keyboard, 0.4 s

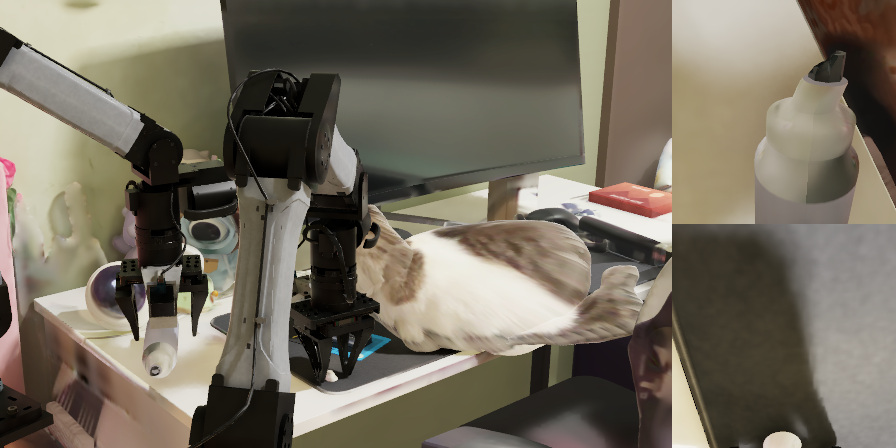R -3 560 1148, 0 100 -1, 84 1 54, 37. L -224 524 1193, 1 100 0, -99 1 -16, 71. Camera 578, 0 30 95, 100 0 0

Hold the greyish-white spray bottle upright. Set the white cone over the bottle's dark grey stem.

R> x1 L> f12
